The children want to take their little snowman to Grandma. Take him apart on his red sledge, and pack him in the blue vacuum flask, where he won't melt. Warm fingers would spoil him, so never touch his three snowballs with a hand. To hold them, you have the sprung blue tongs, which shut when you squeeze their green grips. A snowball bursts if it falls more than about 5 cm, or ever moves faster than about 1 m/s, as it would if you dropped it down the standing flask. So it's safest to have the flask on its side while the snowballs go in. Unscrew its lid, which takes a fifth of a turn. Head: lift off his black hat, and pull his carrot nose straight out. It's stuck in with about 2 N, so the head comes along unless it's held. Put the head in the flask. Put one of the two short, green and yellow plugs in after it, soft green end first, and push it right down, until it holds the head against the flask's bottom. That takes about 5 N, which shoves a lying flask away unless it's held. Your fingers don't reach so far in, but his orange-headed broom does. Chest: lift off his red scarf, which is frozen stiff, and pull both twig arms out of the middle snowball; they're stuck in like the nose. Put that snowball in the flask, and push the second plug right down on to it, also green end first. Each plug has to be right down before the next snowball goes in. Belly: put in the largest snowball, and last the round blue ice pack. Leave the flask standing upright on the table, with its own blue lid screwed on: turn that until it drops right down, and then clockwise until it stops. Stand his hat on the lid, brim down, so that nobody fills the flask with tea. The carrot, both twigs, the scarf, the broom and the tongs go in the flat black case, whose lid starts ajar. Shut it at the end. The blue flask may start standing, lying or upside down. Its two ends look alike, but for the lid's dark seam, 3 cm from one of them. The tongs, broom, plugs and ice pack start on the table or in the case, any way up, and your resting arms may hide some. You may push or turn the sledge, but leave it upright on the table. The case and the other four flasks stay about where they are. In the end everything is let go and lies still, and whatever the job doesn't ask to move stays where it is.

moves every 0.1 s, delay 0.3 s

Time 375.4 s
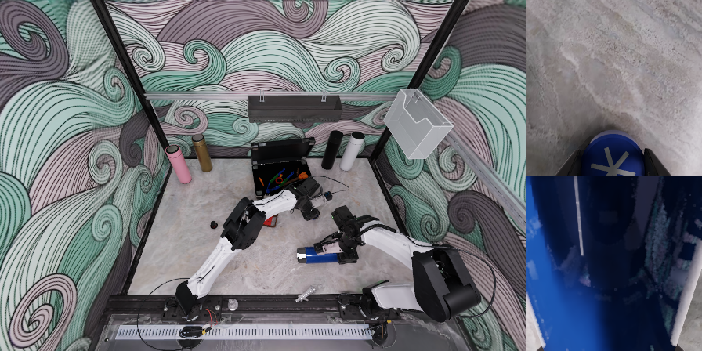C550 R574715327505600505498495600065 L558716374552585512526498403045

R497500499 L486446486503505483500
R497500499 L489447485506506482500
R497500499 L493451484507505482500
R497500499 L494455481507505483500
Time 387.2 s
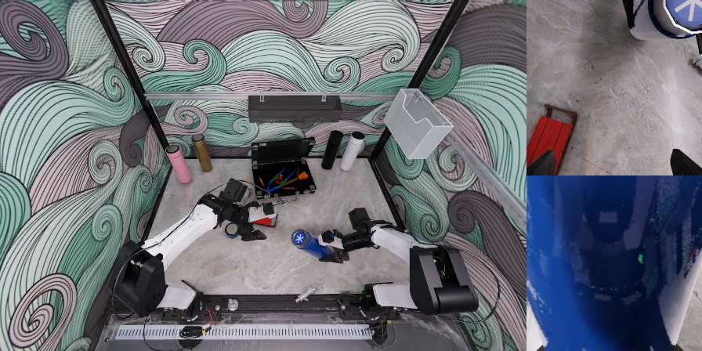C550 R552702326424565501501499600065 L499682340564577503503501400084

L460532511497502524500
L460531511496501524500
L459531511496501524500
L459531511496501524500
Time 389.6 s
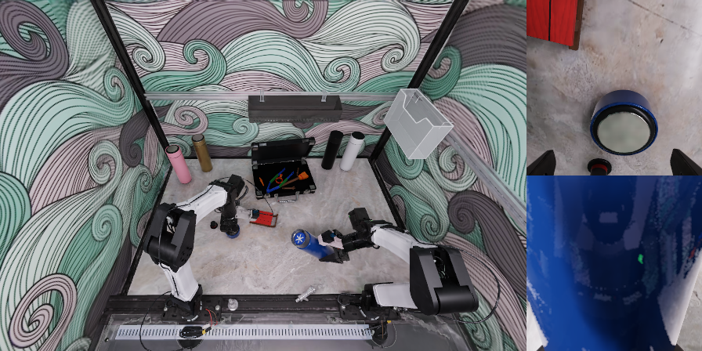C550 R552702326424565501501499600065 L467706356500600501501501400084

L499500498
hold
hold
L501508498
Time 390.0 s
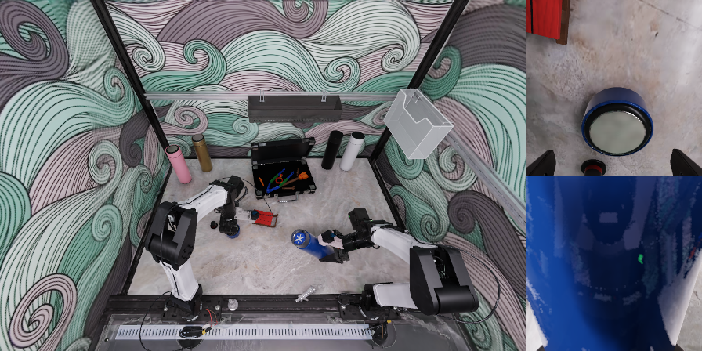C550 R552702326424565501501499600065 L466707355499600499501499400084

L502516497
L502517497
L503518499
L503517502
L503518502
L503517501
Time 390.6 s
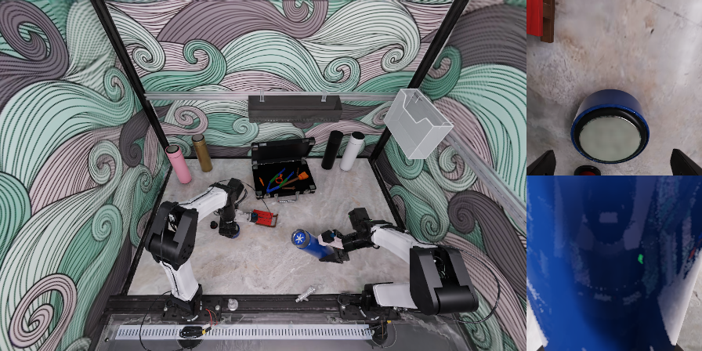C550 R552702326424565501501499600065 L466710354499600497501497400084

L503513501
L503512501
L503513501
L503515501
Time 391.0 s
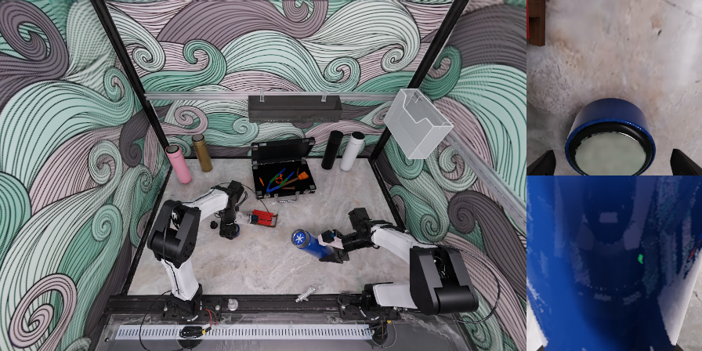C550 R552702326424565501501499600065 L466714354499600498501498400084

L502514500
L502510500
L502507500
L503506500
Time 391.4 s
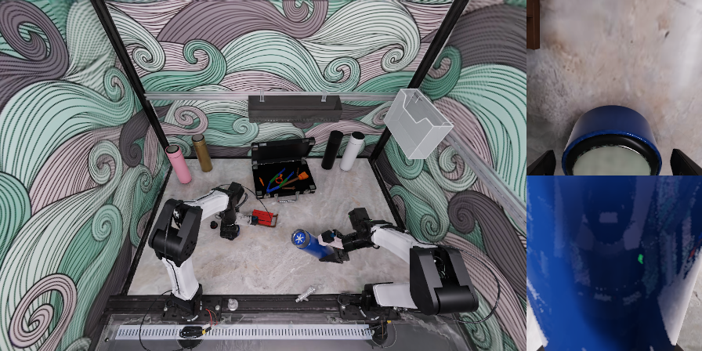C550 R552702326424565501501499600065 L466716354499600498501498400084

L502506499
L502505499
L501503499
hold
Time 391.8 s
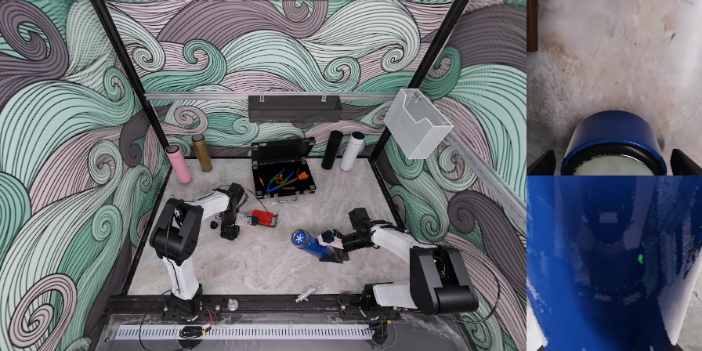C550 R552702326424565501501499600065 L466717354500600499501499400084

hold
hold
hold
hold
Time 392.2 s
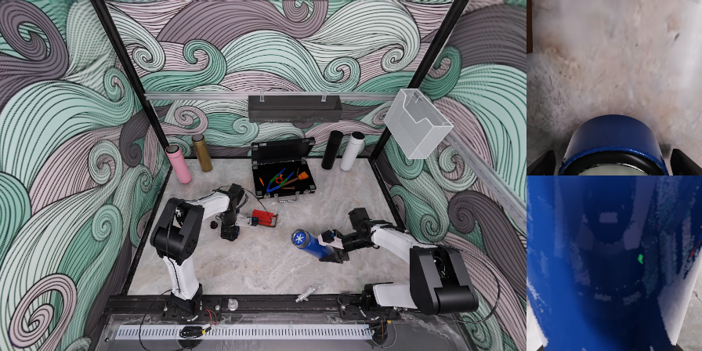C550 R552702326424565501501499600065 L466718354500600499501499400084

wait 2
L500500500499501500464
L500500500499501500464
L500500500499501500480
L500500499499501500485
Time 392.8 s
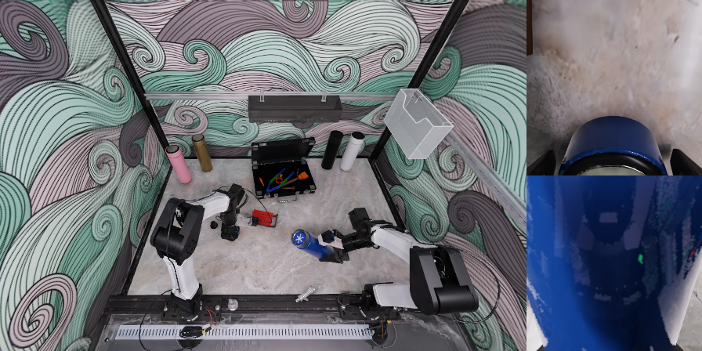C550 R552702326424565501501499600065 L466718354500600499501499400069

L500499499499500500485
L500500499499500500485
L500480499499498500490
L500460498499496500490
L507454495498491497490
L515454493498487493490
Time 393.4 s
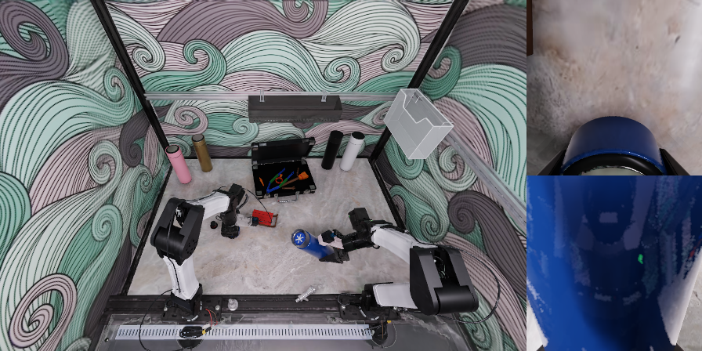C550 R552702326424565501501499600065 L466718354499600498501498400064

L519465488496483493490
L520475486494480494490
L520479488494478495490
L520481490494477495490
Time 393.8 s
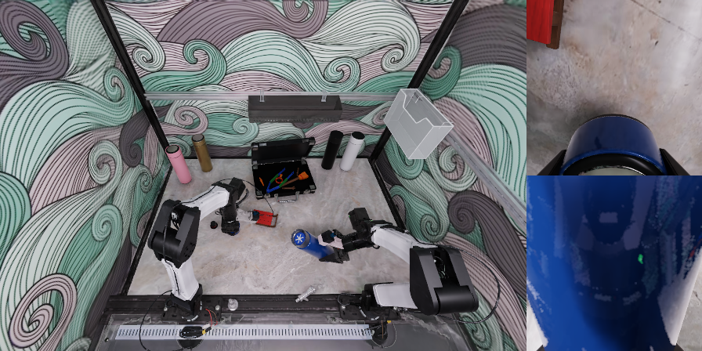C550 R552702326424565501501499600065 L469708353501600494510494401064

L521478490494475495490
L523476489493474494490
L524474488492472494490
L525473487492472493490
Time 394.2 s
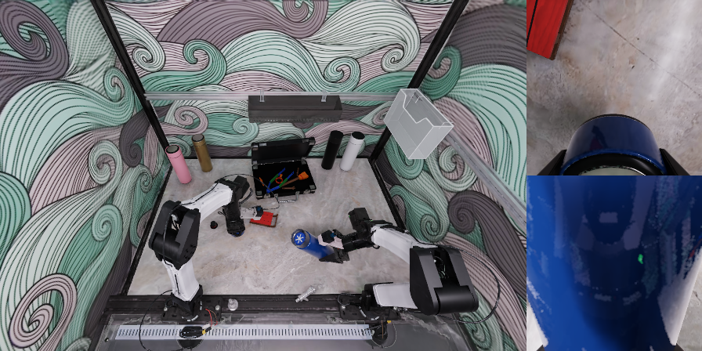C550 R552702326424565501501499600065 L474703349506599488528487405064

L525473487492471493490
L525472486492471493490
L526470487492471493490
L526467488493471492490
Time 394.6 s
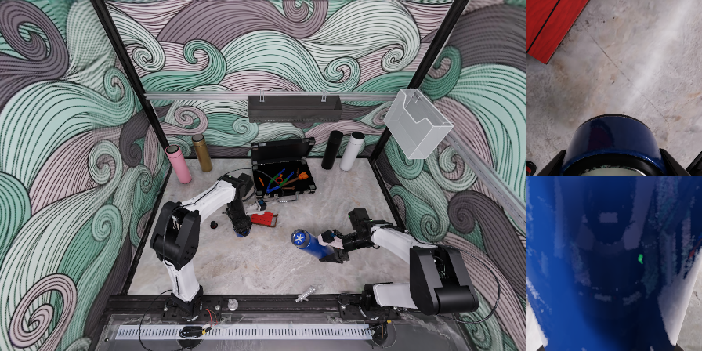C550 R552702326424565501501499600065 L480698345513598482550478416064

L526466488494471492490
L526464488494471492490
L526463489495472491490
L527463490495472491490
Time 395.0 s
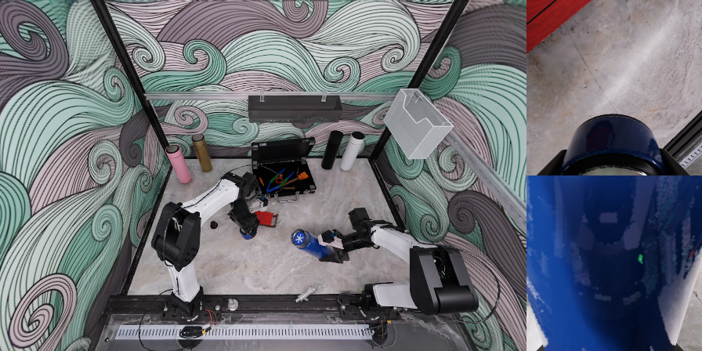C550 R552702326424565501501499600065 L487694341521595477569469434064

L526464489494472491490
L527464489494471491490
L527464490494471491490
L527463491494471491490
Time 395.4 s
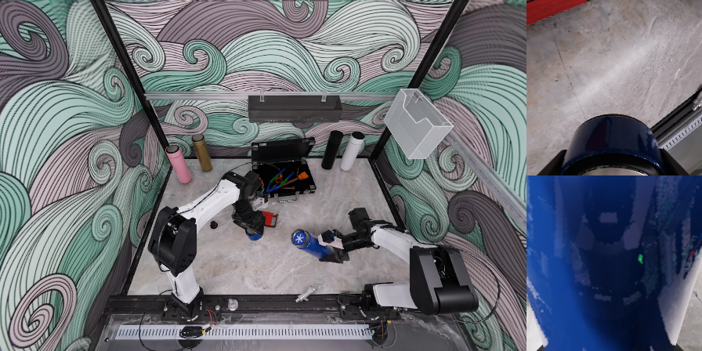C550 R552702326424565501501499600065 L494687337531592477581462456064

L527463492495471491490
L527463493495471490490
L528463494496471490490
L528462495496471489490
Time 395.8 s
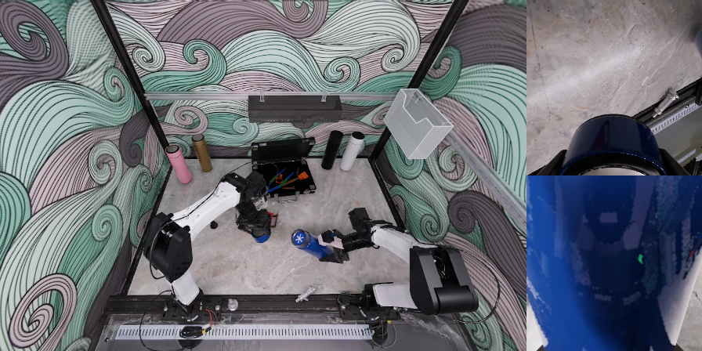C550 R552702326424565501501499600065 L500681332538589477589457482064

L528463495495471490490
L528463495495471489490
L528463495495471489490
L528462495496471489490
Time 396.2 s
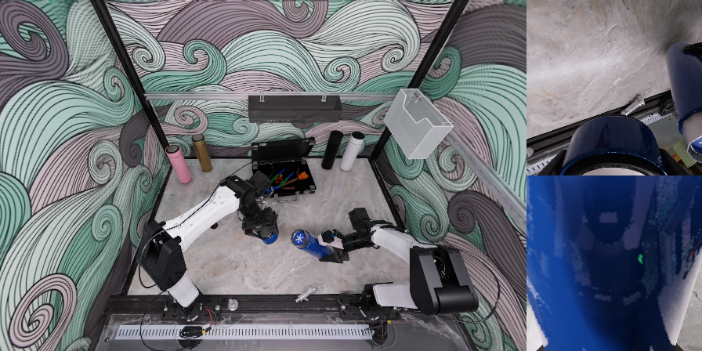C550 R552702326424565501501499600065 L507674328547587482588454508064

L527462496496471489490
L525463498496471490490
L522465501497473490490
L520466503499475490490
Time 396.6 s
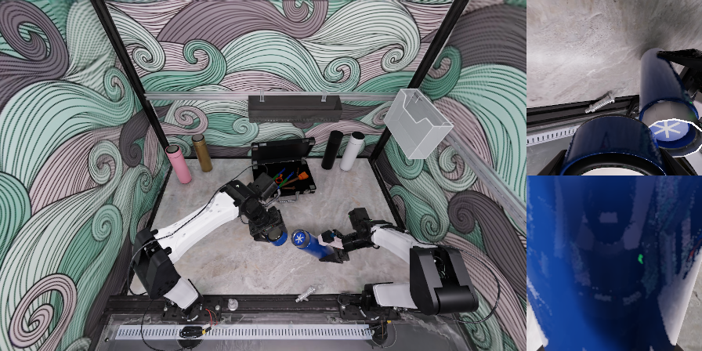C550 R552702326424565501501499600065 L514668323554583487582453533064

L517471506502481491490
L515476508504486491490
L514480510505490492490
L513482510505492492490
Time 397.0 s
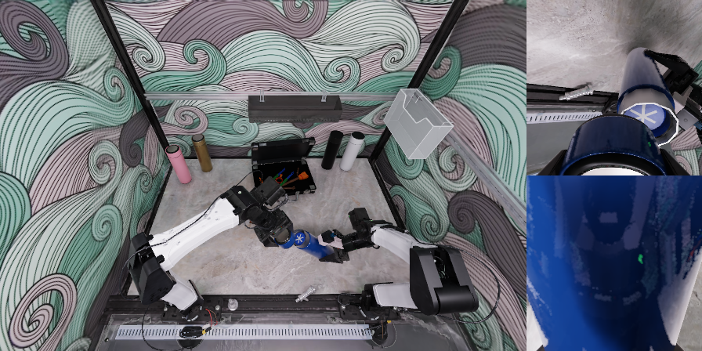C550 R552702326424565501501499600065 L520665320557582493572455553064

L510483509506494492490
L508483508506496493490
L507484508506497493490
L505485507506498494490
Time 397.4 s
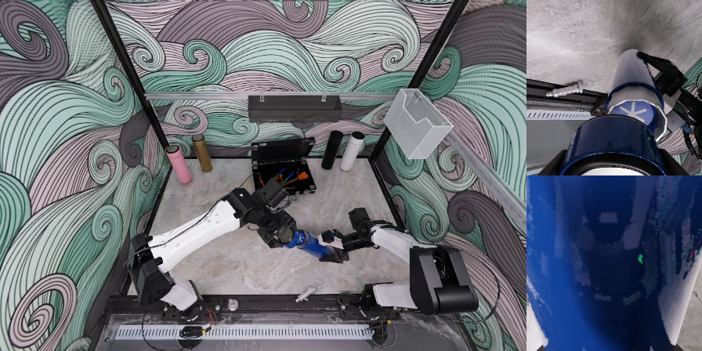C550 R552702326424565501501499600065 L522664321558581496567455558064

L505485507506498494490
L505485506506498494490
L504486505505498494490
L503488503504499495490
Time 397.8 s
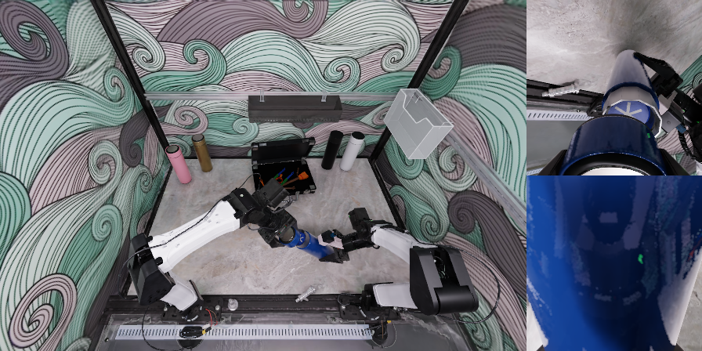C550 R552702326424565501501499600065 L523664321559581498566454559064

L502492502502500497490
L501498501
hold
hold
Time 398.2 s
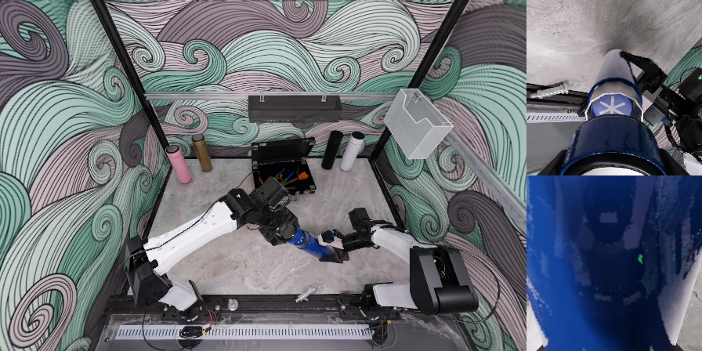C550 R552702326424565501501499600065 L524660323563578502563447558064

L503506501
L505509501499499500490
L507512501
L506514500498499500490
L505515500
L505516501
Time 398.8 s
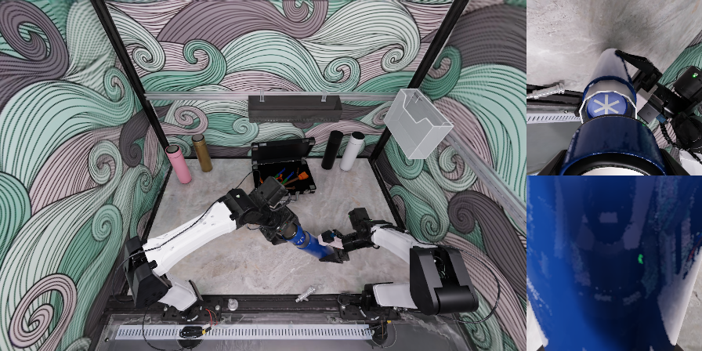C550 R552702326424565501501499600065 L525660323564577503562446557064

L506516500498500500490
L507517500
L506516499
L504512499
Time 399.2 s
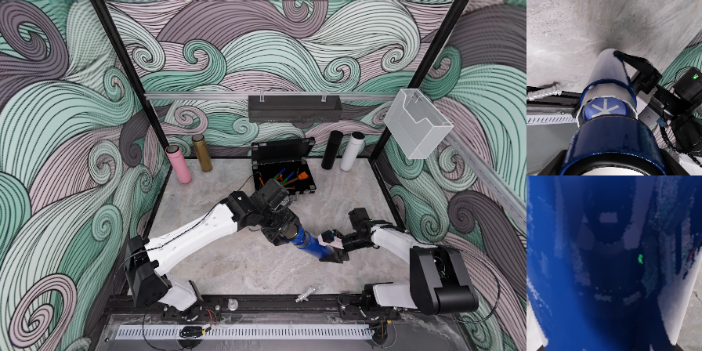C550 R552702326424565501501499600065 L526662323565576503561446558064

L503510499
L501510499497500502490
L501510499497500502490
L501510499497500502490
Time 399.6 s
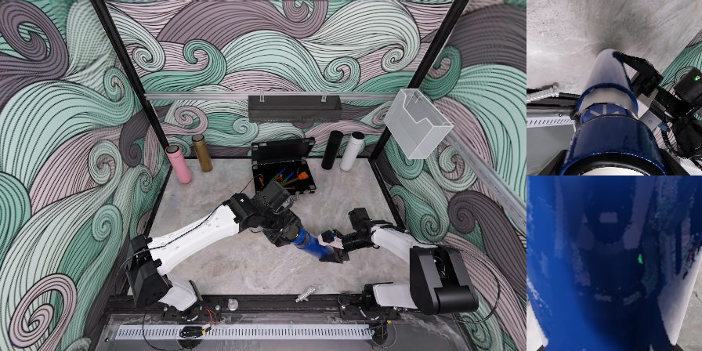C550 R552702326424565501501499600065 L527663323566575503560445558064

L500509499
L500506498
L500503498
hold
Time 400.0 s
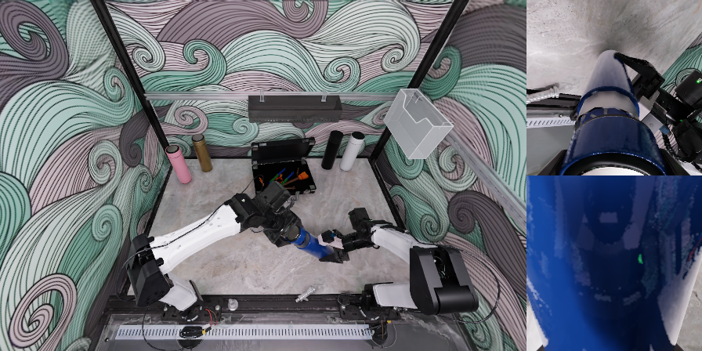C550 R552702326424565501501499600065 L527665324565576503560447559064

hold
hold
L499500502501501500490
L498501505502502500490
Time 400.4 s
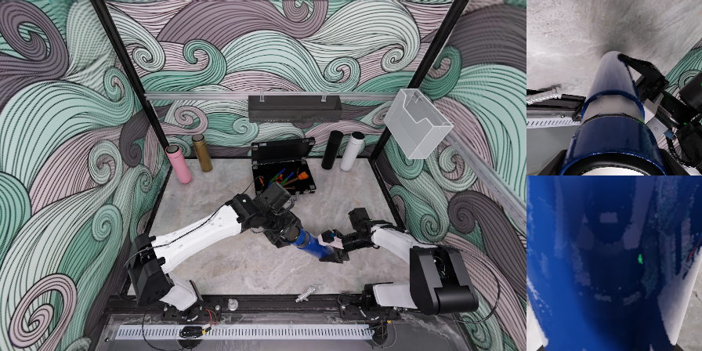C550 R552702326424565501501499600065 L527666323564576502561447560064

L497501508502502500490
L497501508502502500490
L497501507502502499490
L498500505502503499490
